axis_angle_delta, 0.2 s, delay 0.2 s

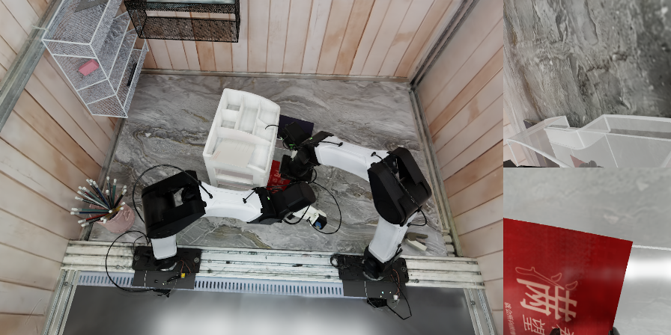R 272 -55 30, 4 24 -97, -19 -95 -24, 28. L 207 -94 63, 57 -46 -68, -52 44 -74, 0. Camera -166 42 934, 47 2 -88, 4 -100 0

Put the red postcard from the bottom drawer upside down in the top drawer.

right position: 0.7 1.5 -0.4; rotation: 0.99 -0.16 -0.03 3.0; gripper: 2.9
left position: 0.0 0.0 0.0
